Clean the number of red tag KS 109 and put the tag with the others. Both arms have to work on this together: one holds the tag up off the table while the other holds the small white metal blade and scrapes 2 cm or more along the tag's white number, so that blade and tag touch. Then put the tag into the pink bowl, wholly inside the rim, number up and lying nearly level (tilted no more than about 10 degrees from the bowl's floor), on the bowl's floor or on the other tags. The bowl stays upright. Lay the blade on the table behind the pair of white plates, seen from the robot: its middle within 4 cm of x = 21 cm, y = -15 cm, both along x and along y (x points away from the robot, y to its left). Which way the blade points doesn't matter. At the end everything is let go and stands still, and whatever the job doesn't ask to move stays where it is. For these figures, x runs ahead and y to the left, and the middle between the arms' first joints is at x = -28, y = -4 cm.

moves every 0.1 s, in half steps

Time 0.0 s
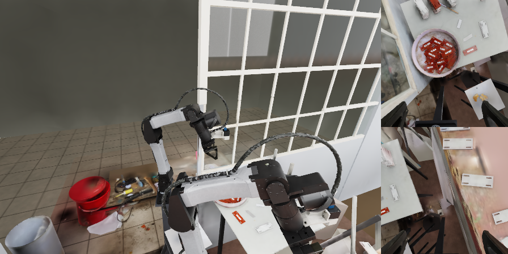C524 R578624335548588504504502400093 L533626452546589503503502400093

L507512495500506500460
L517524490502512500460
L536552478504524502460
L551570470504536502480
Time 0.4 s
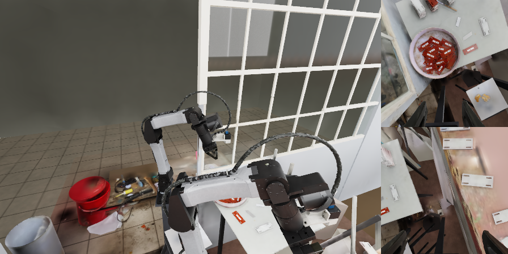C524 R578624335548588504504502400093 L535631450544590502498503400040

L572592459506550499490
L587604449506560497500
L598612442505568495500
L605610439505572493500
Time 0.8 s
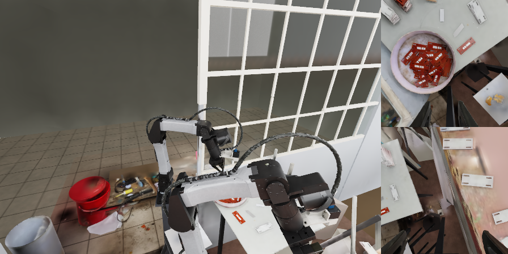C524 R578624335548588504504502400093 L546650444538592494470506405035

L607610439505574491500
L605610439505574489500
L601610439503574490500
L598610442503572492500
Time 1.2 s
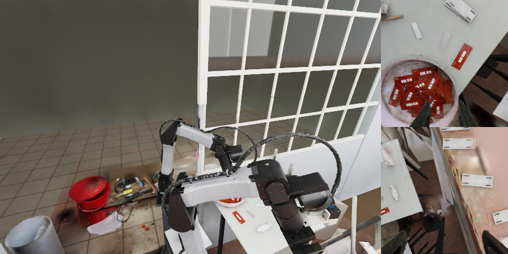C524 R578624335548588504504502400093 L560671436532593485440508420035

L592604445503566492500
L592592447501558490500
L585564452499544488500
L574548459497532488500
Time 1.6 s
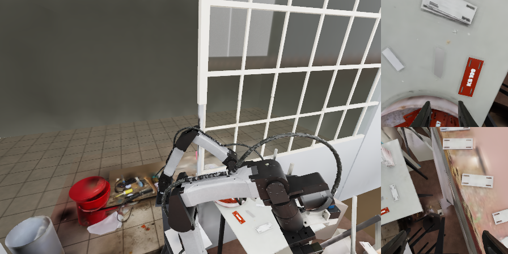C524 R578624335548588504504502400093 L572688430527594480423509437035

L553530469495522491500
L537522475495514493500
L522510481495510495500
L514502484496506497500
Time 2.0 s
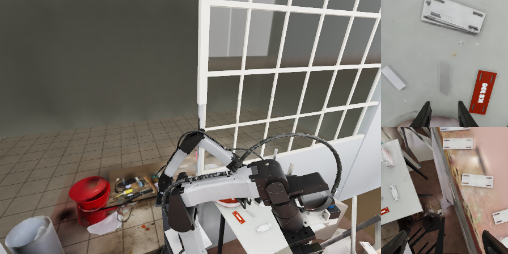C524 R578624335548588504504502400093 L576692428528593478420511442035

L510498487496506497500
L508498487496506498500
L507500487496506498500
L507500487
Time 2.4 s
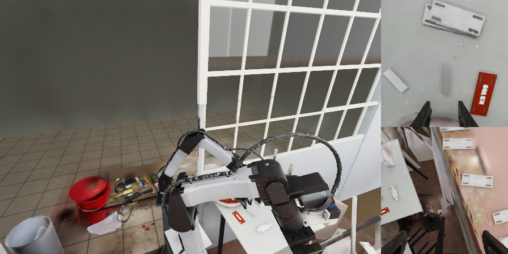C524 R578624335548588504504502400093 L577692428529593477419511442035

L505502489
L501502492
L500502496
hold
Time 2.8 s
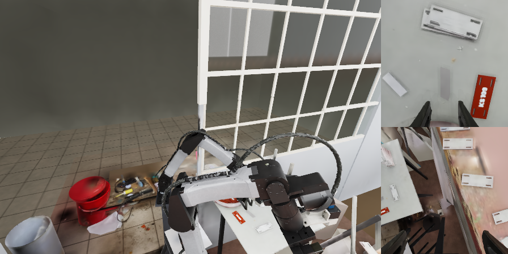C524 R578624335548588504504502400093 L578692427529592475418510444035

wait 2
L500506500
L500514500
L500524498
L500532498
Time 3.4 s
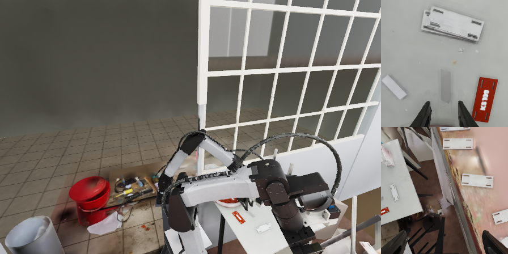C524 R578624335548588504504502400093 L579693426530592475418511444035

L496536500
L492536503502500504500
L491532505
L491528505
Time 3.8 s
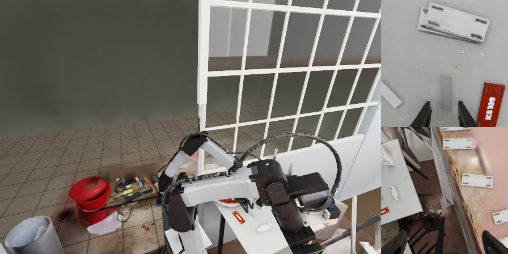C524 R578624335548588504504502400093 L579697426530592475418511444035

L491526505
L489526505
L489526505
L487524506
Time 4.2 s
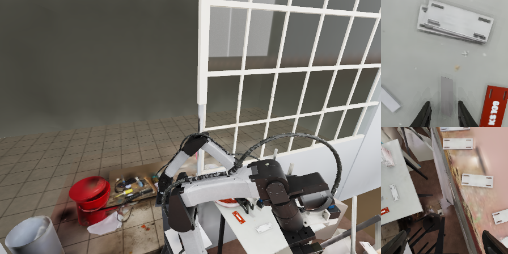C524 R578624335548588504504502400093 L580698426530592475418511444035

L487520508
L487518508
L485516508
L485516508
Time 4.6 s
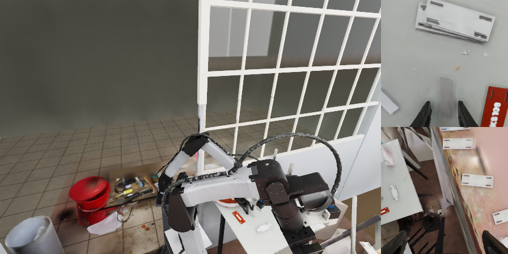C524 R578624335548588504504502400093 L579699426530592475418511444035

L487514506
L493508505
L493506505
L493508505
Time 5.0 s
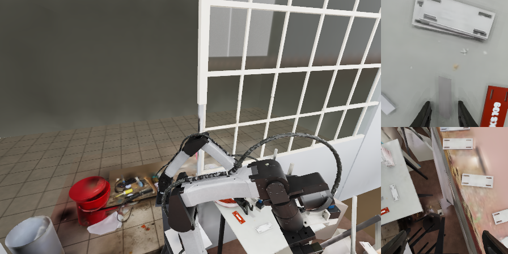C524 R578624335548588504504502400093 L579700426530592475418511444035

L493506505
L493506505
L493506505
L493506505
L493506505
L493506505
L493506505
R500500500500500500460 L493506505502500504473
R500500500500500500460 L493506505500500504473
R500500500500500500477 L491506505500500504487
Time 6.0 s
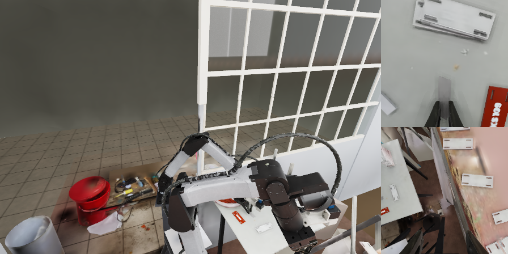C524 R578624335548588504504502400053 L579700426530592475418512444012

L491506505
L490506503
L490506503
L490506501500500504504
L490506501
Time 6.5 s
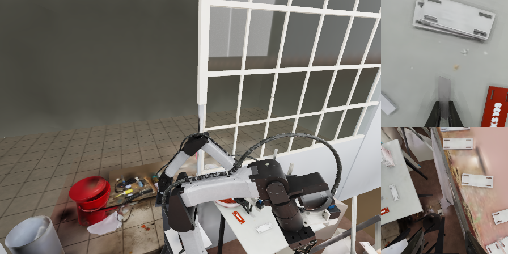C524 R578624335548588504504502400052 L579700426530592475418512444012

L492506501
L494506503
L494506501
L494506501
L492496501
L490486501
R497510512502506502500 L482466502506500499500
R497522525502510504500 L476446503509500495500
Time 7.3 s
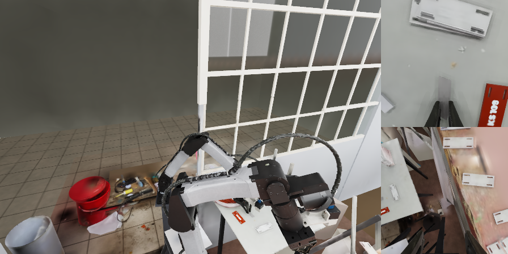C524 R578625336547588504504502400052 L577700426528593475417511445012

R492544553507522507500 L459428509522500479500
R490554570509534507500 L455410509532500462500
R487570590513550508500 L451394512545502438500
R490578598515564508500 L463384514553502419500
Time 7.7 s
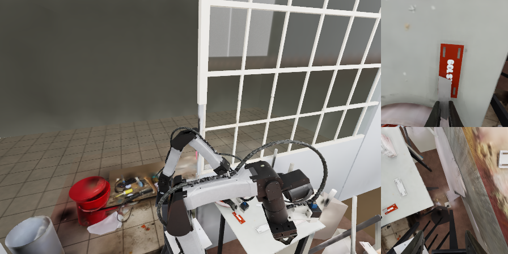C524 R574637352538593504495506400052 L558696429531595492416524452012

R492588604517576510500 L472382519557502406500
R497592605517584510500 L480382520559500400500
R501598609518588512500 L490382521555496401500
R501604613520590514500 L494378519549494403500
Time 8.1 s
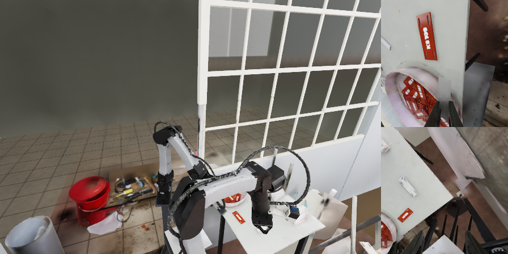C524 R570654372527596500465510407052 L542691432560579516425562477012

R500604615520590514500 L510382513534490415500
R496602617520588512500 L517390508521490427500
R496602619520586512500 L532402500505488441500
R492604622520582514500 L536416494495488454500
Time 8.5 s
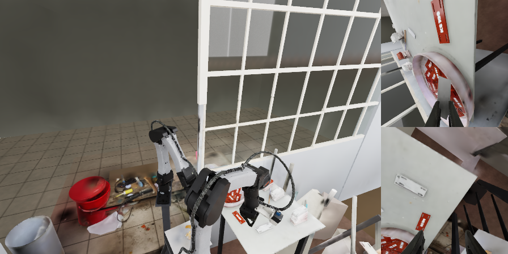C524 R568672391517598498433510426052 L539685435575560528440579491012

R492602616520574514500 L537424486488490463500
R493598612520566512500 L534432482486492467500
R499580595517550506500 L532436480485494472500
R504566582513538505500 L532438480485496472500
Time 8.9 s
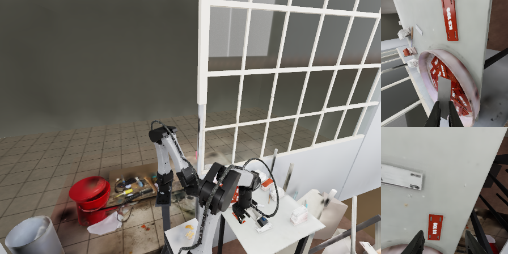C524 R566689407510600500415508448052 L540682436578555530445583490012

R507542562510526501500 L528444481485496476500
R509528545508518499500 L524454481486498482500
R507512525504512498500 L516472486491498489500
R506504513502506500500 L507488493495500495500
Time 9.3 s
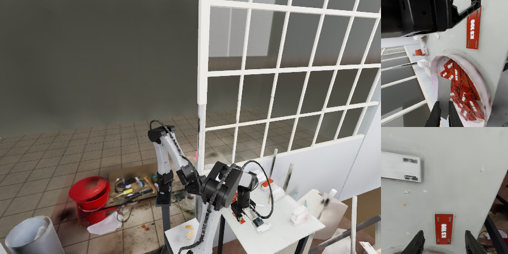C524 R567694413510599503411511455052 L544676434582549528453587485012

R503500508
R500500504 L498504500
L496506500
L496506500
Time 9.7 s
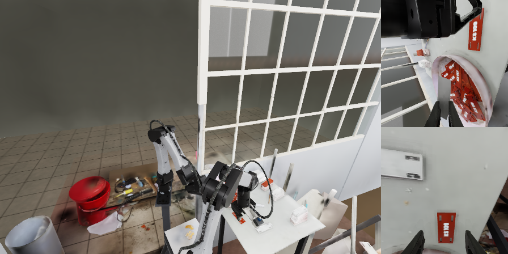C524 R567694414511599505411512456052 L544675433583549528454587484012

L496506502
R498502496 L496506502
R495500495 L498506502
R496500497 L498506502
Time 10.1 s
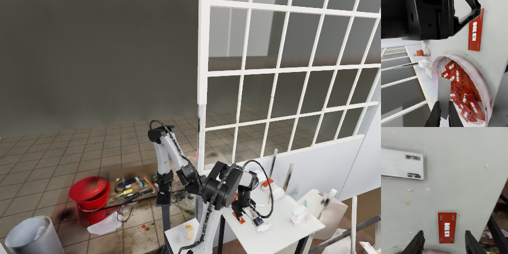C524 R567694414510599504411511456052 L544675433583549528454587484012

L498506502
L498506502
L498506502
L498506502
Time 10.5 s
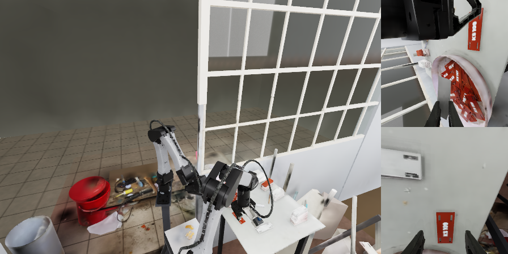C524 R567694414510599503411510456052 L544676433583549528454587484012

L498504502
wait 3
R502506500
R502512500
R500522502
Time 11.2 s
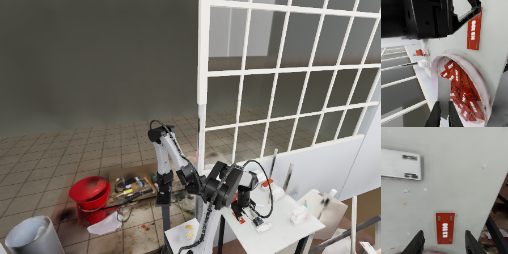C524 R567695414509600503411510456052 L544676433583549528454587485012

R500530504500502498500
R500532502
R500532498
R500526496
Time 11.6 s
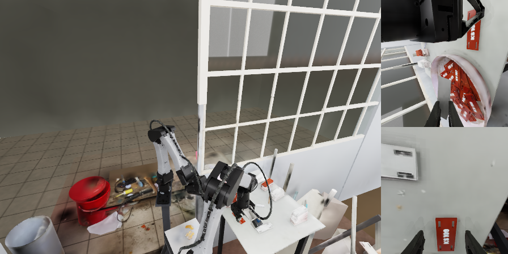C524 R567698415509599503410510457052 L544676433583549528453587485012

R502524496
R501522494
R499522492
R499520492
